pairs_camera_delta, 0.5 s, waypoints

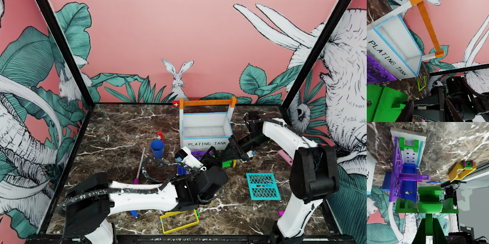R 158 144 825, -76 55 34, 25 73 -64, 7. L 95 112 747, 23 -58 78, 39 -68 -62, 37. Camera 887, 1 -64 -76

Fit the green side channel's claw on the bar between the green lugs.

R: position x=-14 y=-69 z=-14 rotation rx=-4.8 ry=-1.1 rz=+15.4 grip=-7 | L: position x=+0 y=+0 z=+0 grip=+1
